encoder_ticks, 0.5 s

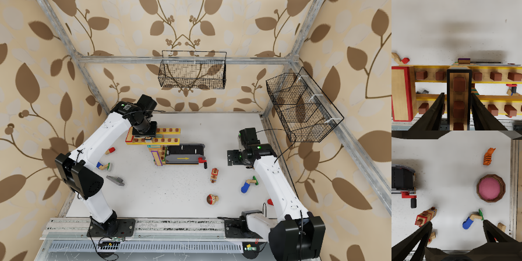R joints 7 67 59 -58 3 6, 267 -283 179, 40 0 -91, 0 -100 1, 93. L joints -27 104 109 -77 -9 -25, 366 153 243, 34 1 -94, 0 -100 -1, 48. Camera -112 -76 867, 63 1 -78, 1 -100 0
2129,2809,2724,1386,2084,2113,93,1744,3228,3286,1169,1948,1765,48

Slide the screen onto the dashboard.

2129,2809,2724,1386,2084,2113,94,1738,3234,3366,1098,1949,1758,48
